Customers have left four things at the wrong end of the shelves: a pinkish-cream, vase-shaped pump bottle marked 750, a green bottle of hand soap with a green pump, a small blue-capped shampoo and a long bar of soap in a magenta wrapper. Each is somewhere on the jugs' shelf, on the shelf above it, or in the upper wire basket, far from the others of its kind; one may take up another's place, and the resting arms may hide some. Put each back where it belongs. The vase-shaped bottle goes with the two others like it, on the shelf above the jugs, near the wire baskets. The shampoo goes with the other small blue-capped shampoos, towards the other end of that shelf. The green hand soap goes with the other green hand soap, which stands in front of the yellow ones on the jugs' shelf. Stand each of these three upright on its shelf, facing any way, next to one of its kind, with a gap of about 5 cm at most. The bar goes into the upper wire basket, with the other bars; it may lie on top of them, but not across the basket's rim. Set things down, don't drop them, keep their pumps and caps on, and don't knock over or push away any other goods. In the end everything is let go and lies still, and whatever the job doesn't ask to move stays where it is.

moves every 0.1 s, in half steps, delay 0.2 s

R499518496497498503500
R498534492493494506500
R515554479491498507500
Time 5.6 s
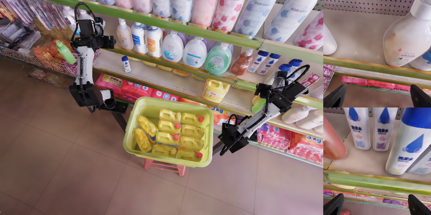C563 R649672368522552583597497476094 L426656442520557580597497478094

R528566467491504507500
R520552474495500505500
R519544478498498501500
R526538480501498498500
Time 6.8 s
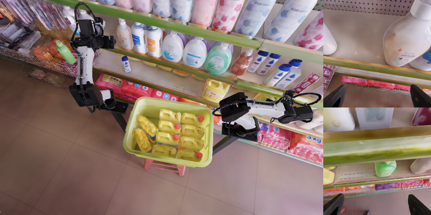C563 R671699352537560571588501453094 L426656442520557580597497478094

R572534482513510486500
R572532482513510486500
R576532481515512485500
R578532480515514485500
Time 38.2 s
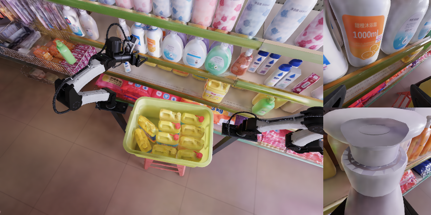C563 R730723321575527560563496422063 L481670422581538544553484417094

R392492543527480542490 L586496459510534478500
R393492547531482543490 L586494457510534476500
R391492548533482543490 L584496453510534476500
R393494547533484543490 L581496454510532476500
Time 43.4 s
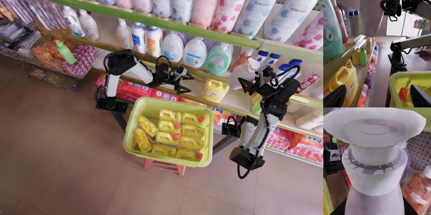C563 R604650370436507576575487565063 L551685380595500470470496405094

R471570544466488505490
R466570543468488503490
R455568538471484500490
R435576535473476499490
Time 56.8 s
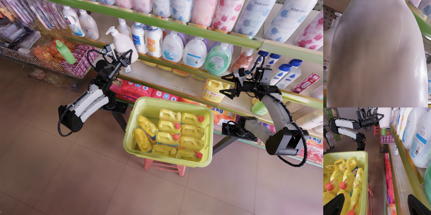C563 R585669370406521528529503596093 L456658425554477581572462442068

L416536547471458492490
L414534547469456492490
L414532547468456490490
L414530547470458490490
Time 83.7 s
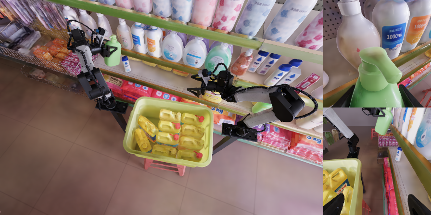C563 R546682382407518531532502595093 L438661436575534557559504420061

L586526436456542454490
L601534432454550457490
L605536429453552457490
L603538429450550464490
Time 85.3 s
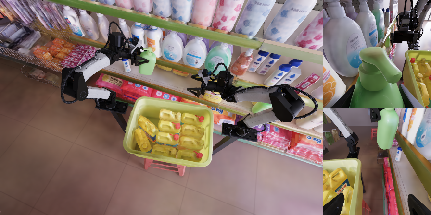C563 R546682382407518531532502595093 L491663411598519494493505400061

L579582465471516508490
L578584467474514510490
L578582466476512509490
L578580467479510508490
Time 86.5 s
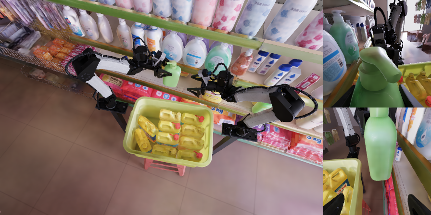C563 R546682382407518531532502595093 L523666390595503470470508405061

L541552497491502511490
L539556497489502513490
L535558498490500515490
L535556500490500515490
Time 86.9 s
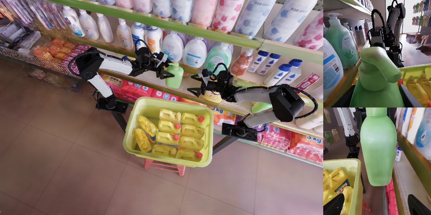C563 R546682382407518531532502595093 L526666388595500468469509406061

L534556501490500515490
L534556501490500517490
L530558504490500517490
L527558507490498517490
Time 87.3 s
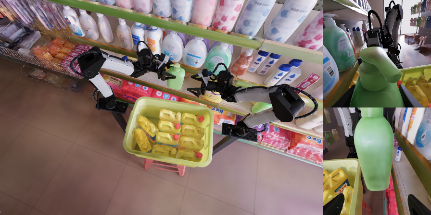C563 R546682382407518531532502595093 L528666386594499467467510406061

L526560511489498520490
L524560512489498520490
L524560512489498520490
L524562512489498520490
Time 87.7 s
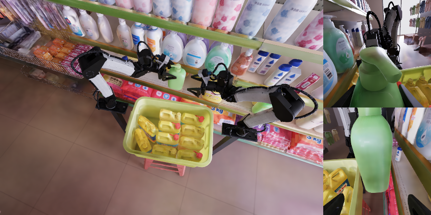C563 R546682382407518531532502595093 L528665386594498466467510406061

L520560511491498519490
L512546507492498517490
L505528503495500512490
L502514499498500507490
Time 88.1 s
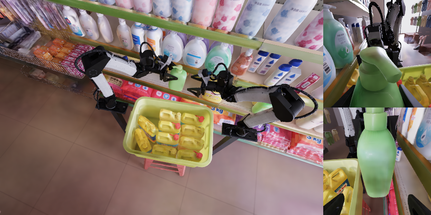C563 R546682382407518531532502595093 L531671387595503468468505406061

L501508498
L501506498
L499506498
L500504500
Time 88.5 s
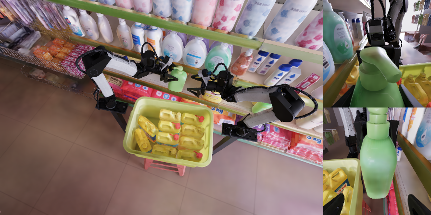C563 R546683382407518531532502595093 L531672387595505468468503405061

hold
hold
hold
hold
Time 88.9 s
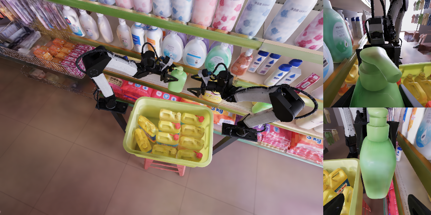C563 R546683382407518531532502595094 L531673387595505468468502405061

hold
R490486503507498509500
R479472506513496517500
R459482518513496517500
R449486525511498518500
R447486527511500518500
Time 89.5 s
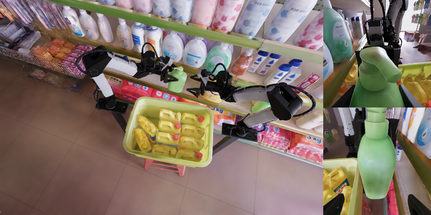C563 R544685383406517530531502595094 L531673387595505468468502405061

R464476521511502516500
R469468515513502515500
R468464513512502513500
R468470511510500512500
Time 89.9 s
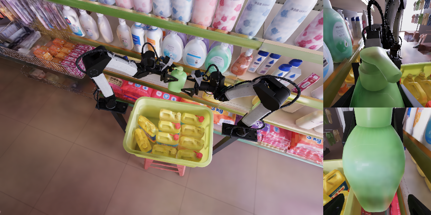C563 R537688386406516529530503595094 L531673387595505468468502405061

R471478508507500509500
R477480507507502509500
R479480506507502509500
R485482506505502509500
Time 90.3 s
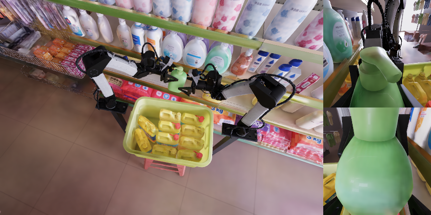C563 R532687387405514528529501596094 L531673387595505468468503405061

R485482506504500507500
R483482505504500507500
R482480503504500507500
R488486501504500507500
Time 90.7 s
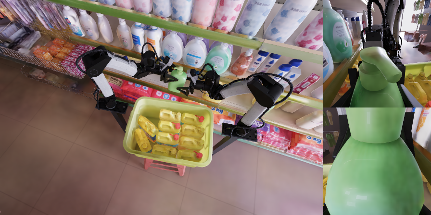C563 R530687388405514528528501596094 L531673387595505468468503405061

R494488502504500505500
R497486503504502507500
R497484503504502507500
R497484503504502507500
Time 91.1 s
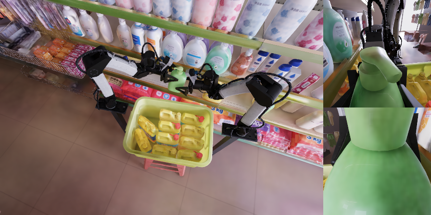C563 R529687387405514527528501596094 L531673387595505468468503405061

R497486503504500505500
R498488501
R498490501
R500494500
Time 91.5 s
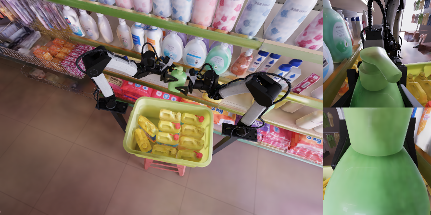C563 R529686388405512528528501596094 L531673387595505468468503405061

hold
hold
hold
hold
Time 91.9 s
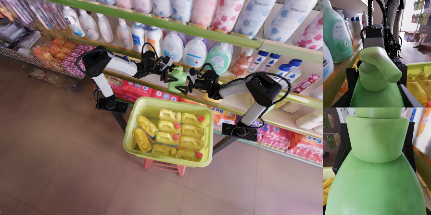C563 R529685388405511528528500596094 L531673387595505468468503405061

R499500498500500500460
R499500498500500500460
R499500498500500500460
R500500500500500500460
R500500500500500500460
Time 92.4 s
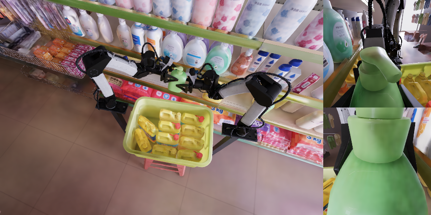C563 R529685388404511528528500596063 L531673387595505468468503405061

R500500500500500500460
hold
hold
L500500500499500498532
L500500500499500498532
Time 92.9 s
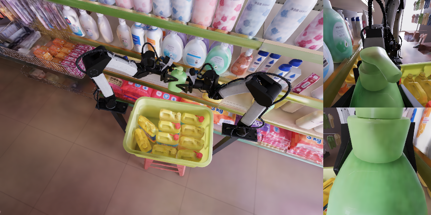C563 R529685388404511528528500596063 L531673387595505468468503405061

L500502500498500501527
R500472500509500508490 L493550498491500519500
R496440501518500518490 L493576496485500529500
R494428502521498521490 L493576496485502529500
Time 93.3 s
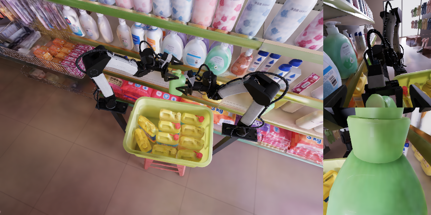C563 R530695388407523527530507595063 L532663388595494468469514406092

R494428502521498521490 L493574496485502529500
R494428502521498521490 L495562497487500527500
R494432502521498521490 L499548496490500522500
R496436501518498518490 L499536498492500517500
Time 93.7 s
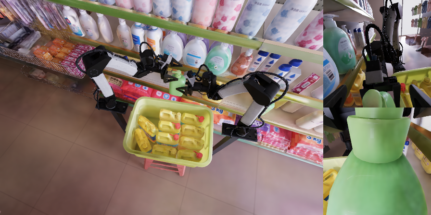C563 R530694388406521528530506595063 L531668387595499468468509406092

R496446501515498517490 L500522500494500510500
R498458499512498511490 L500514500495500505500
R498474499509498508490 L489510497497502505500
R498488499 L477510492497504503500
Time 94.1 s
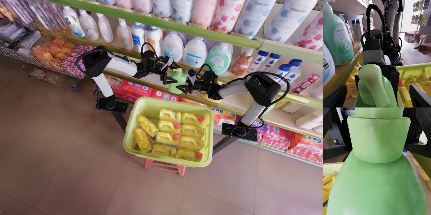C563 R529688388405514529529502596063 L531672387595504468468504405092

R498494501 L463506494499506502500
R498496501 L453494497501508498500
R508500498499500498490 L436482510503508495500
R515506494497502497490 L421482516505508495500
